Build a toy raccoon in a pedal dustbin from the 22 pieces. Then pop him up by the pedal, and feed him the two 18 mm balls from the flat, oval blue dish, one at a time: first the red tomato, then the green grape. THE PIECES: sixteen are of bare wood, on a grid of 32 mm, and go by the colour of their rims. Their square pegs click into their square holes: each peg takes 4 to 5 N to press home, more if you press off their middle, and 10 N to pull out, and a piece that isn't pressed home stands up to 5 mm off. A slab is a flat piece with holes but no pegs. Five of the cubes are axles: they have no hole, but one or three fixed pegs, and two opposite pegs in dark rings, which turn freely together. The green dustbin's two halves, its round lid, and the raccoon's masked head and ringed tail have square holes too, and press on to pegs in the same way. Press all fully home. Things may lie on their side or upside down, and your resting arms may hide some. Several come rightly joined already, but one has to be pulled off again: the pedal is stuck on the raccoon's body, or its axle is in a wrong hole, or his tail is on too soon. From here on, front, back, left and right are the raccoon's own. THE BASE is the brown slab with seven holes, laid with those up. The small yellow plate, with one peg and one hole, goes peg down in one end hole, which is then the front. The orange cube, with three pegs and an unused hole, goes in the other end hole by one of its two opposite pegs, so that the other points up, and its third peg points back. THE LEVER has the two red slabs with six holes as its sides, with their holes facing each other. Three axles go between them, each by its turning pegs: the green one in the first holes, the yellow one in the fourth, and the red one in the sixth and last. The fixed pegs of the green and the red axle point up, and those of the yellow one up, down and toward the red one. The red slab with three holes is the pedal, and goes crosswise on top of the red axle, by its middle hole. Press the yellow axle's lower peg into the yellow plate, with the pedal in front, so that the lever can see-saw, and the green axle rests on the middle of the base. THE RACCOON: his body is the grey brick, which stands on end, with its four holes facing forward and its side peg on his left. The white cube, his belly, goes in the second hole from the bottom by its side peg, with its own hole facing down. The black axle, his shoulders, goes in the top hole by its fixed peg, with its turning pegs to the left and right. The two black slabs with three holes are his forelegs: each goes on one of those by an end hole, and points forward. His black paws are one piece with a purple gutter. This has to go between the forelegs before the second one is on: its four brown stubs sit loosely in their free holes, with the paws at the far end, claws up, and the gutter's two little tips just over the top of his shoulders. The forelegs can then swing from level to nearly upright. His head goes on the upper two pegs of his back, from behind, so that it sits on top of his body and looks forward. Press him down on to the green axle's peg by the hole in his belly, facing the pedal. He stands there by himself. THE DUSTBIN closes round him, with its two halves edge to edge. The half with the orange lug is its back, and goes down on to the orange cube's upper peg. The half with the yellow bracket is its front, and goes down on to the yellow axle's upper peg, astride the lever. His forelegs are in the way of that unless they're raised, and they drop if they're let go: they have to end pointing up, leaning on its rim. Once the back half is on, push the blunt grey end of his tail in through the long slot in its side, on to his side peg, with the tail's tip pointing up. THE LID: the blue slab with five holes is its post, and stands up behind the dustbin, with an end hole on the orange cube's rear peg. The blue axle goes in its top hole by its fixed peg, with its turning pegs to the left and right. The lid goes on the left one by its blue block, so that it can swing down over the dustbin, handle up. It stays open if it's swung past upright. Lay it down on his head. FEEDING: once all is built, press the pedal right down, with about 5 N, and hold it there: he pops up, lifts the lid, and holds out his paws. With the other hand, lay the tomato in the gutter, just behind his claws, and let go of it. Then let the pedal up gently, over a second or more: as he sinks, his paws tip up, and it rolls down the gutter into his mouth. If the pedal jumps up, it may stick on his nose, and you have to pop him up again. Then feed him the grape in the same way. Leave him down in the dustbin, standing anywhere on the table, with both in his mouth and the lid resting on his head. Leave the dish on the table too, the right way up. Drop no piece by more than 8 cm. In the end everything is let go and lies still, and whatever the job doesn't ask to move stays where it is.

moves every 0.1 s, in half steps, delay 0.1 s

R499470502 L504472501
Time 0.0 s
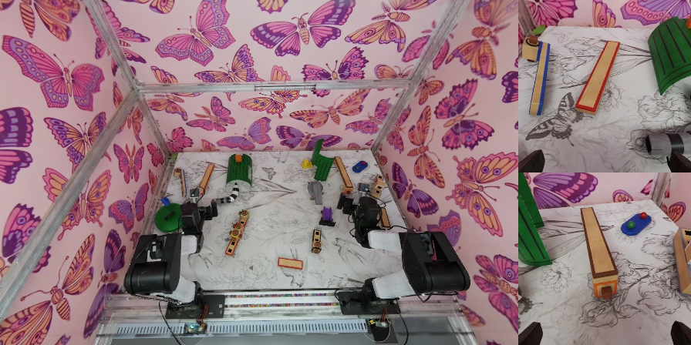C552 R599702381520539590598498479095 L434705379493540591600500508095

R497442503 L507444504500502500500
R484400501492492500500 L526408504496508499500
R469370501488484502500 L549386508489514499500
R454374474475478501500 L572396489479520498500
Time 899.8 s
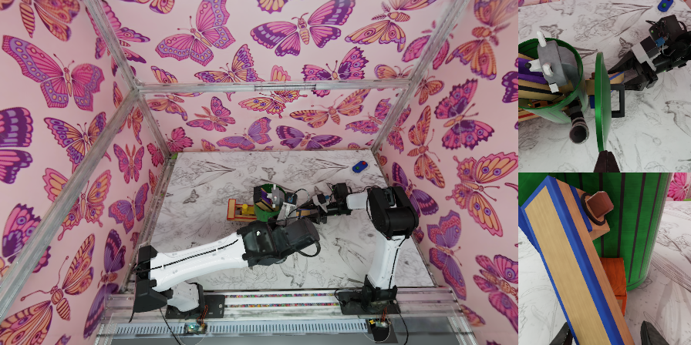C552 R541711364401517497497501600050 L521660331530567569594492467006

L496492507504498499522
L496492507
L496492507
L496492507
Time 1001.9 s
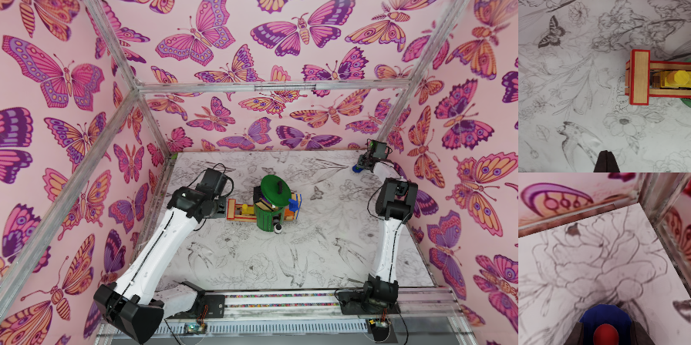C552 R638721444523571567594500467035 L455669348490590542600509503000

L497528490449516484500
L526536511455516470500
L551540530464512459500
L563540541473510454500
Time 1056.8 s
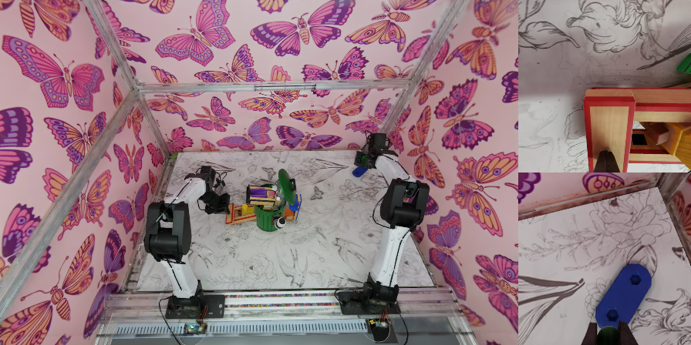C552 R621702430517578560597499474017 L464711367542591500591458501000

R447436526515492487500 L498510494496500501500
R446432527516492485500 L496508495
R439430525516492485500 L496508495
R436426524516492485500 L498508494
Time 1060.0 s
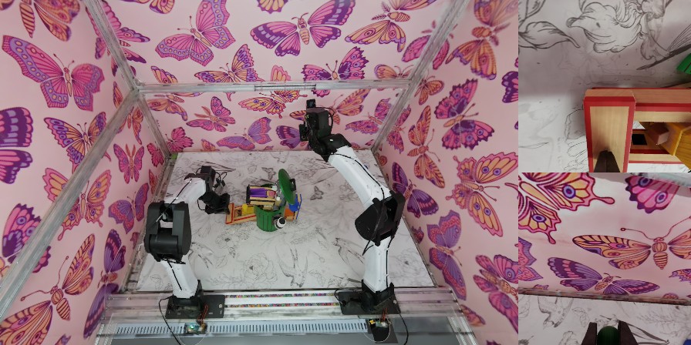C552 R549642430509537593598480498017 L464711367542591500591458501000

R452432467518500497500 L498508494
R462446472514500498500 L496508495
R459450469512498498500 L496508495
R458450467513500500500 L498508494
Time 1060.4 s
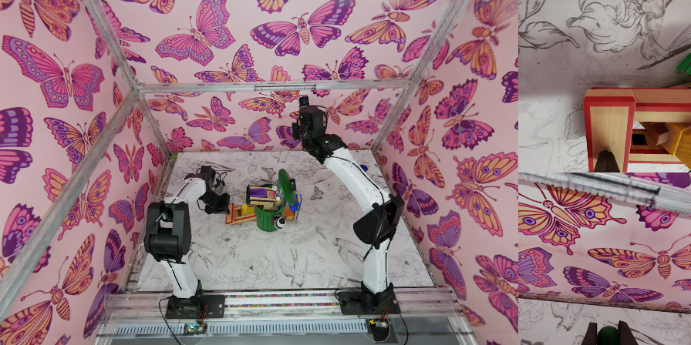C552 R541635425507532595598479500017 L464711367542591500591458501000

R450446459513500500500 L498508494
R458456467510500499500 L498508494
R457468461508498500500 L496508495
R458484458504500499500 L498508494
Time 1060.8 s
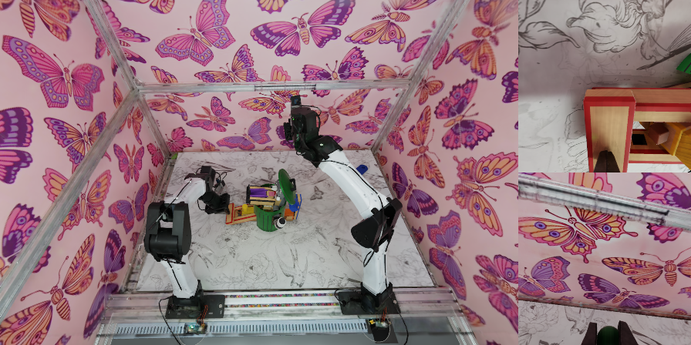C552 R531628419503526596598480503017 L464711367542591500591458501000

R447492451499498498500 L498508494
R455502462 L498508494
R455522462493498496500 L496508495
R459532462491500497500 L496508495
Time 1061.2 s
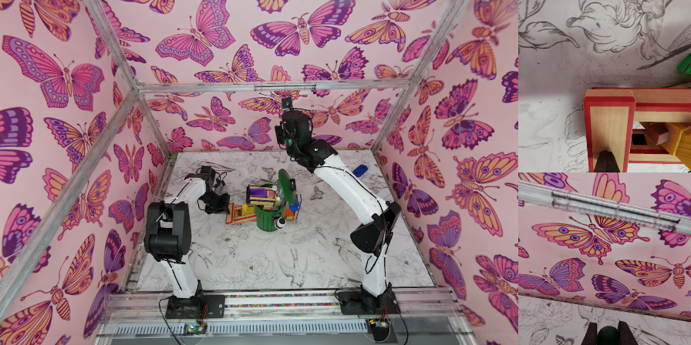C552 R522626412499525597598480506017 L464711367542591500591458501000

R451538456491500497500 L498508494
R459536462491500497500 L498508494
R459546460488498493500 L498508494
R462552459487500491500 L496508495
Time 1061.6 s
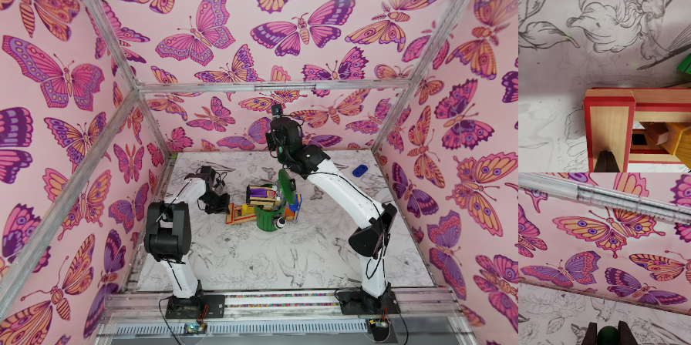C552 R514628406495527596598481510017 L464711367542591500591458501000

R456562453484500490500 L498508494
R465554461487500491500 L498508494
R466554458487500491500 L498508494
R468562456486500490500 L496508495
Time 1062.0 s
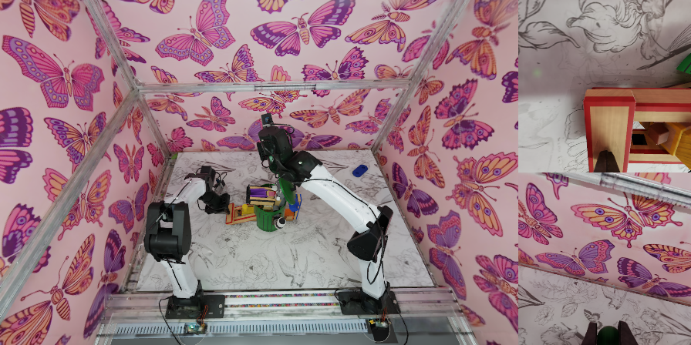C552 R507632399493532594597480514017 L464711367542591500591458501000

R461568447484500488500 L496508495
R470554455488500489500 L498508494
R471552454488500489500 L498508494
R473560454488502487500 L498508494
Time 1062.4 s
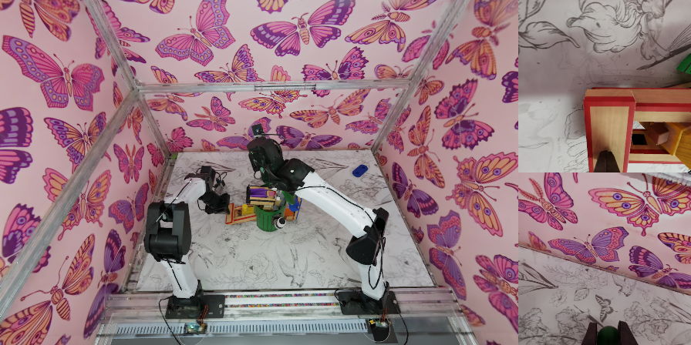C552 R500638391490537592596479519017 L464711367542591500591458501000

R470566444487500485500 L496508495
R461572434487498483500 L498508494
R463578432488498481500 L498508494
R475566447490500482500 L498508494
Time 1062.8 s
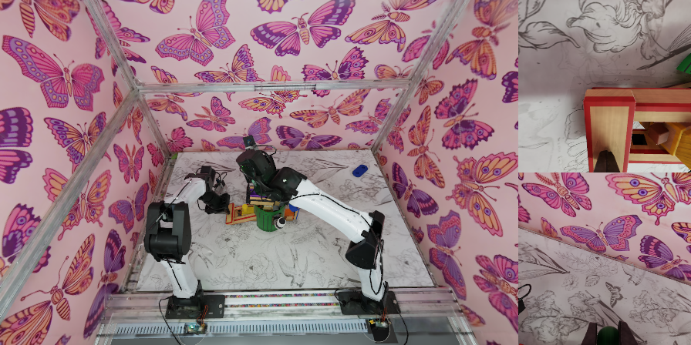C552 R493643381488542590594477523017 L464711367542591500591458501000

R479570450490502482500 L496508495
R479570452492502481500 L498508494
R485564463493504483500 L498508494
R484570467494502481500 L498508494
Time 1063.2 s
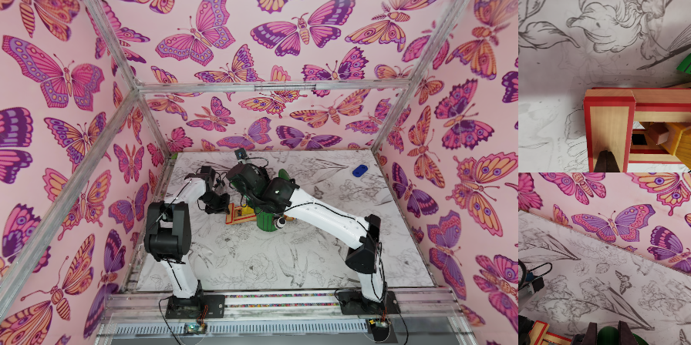C552 R488648372486545588593475527017 L464711367542591500591458501000

R486570475494504481500 L496508495
R487574479494504481500 L496508495
R486574481494504481500 L498508494
R487576483496504480500 L498508494
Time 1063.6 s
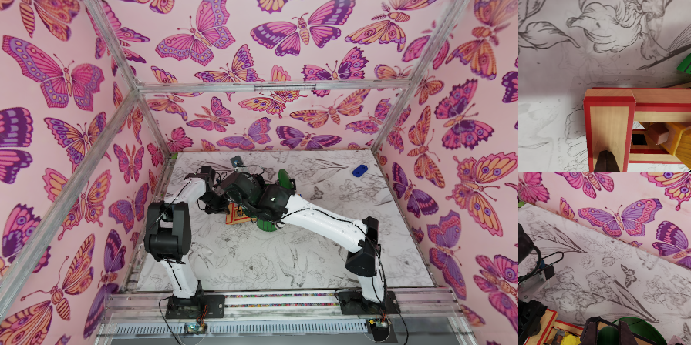C552 R486650367485546587592475529017 L464711367542591500591458501000

R488578489496504480500 L498508494
R491576490496504480500 L496508495
R491568497497504482500 L496508495
R491564497497504482500 L498508494
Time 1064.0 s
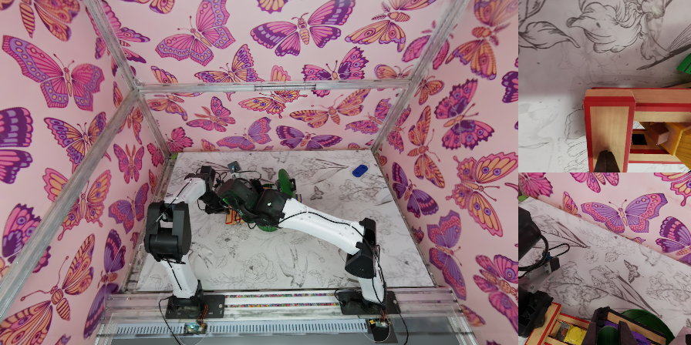C552 R484653365486547587592474530017 L464711367542591500591458501000

R490566495499504482500 L498508494
R489568493499504482500 L498508494
R492564494499504482500 L496508495
R493560498497504482500 L496508495
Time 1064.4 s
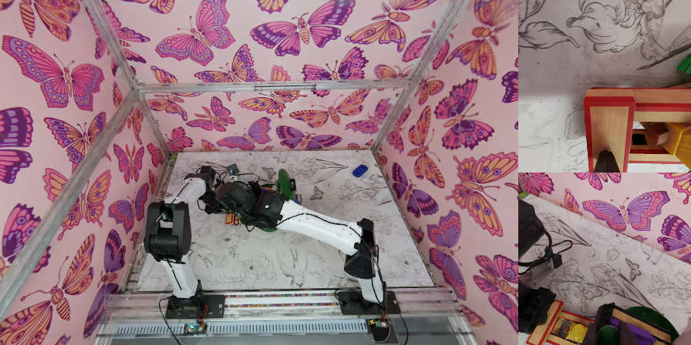C552 R483655363486548587592473530017 L464711367542591500591458501000

R496556501497504484500 L498508494
R497554503499504484500 L498508494
R499550502499504484500 L498508494
R499550502499504484500 L498508494
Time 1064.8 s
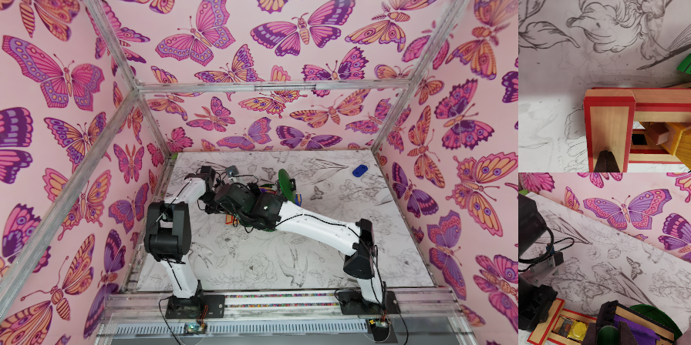C552 R483656363486548587591473530017 L464711367542591500591458501000

R499550502499504484500 L498508494
R499550502499504484500 L496508495
R499550502499504484500 L496508495
R499546502498502486500 L498508494
R498536501498502488500 L498508494
R502514499 L498508494
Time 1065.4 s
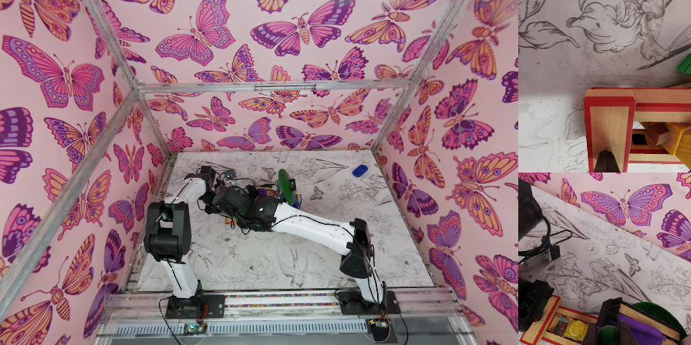C552 R483661363490549586590468529017 L464711367542591500591458501000

L496508495
R502496499 L498508494
R502496499 L498508494
R500494500 L498508494
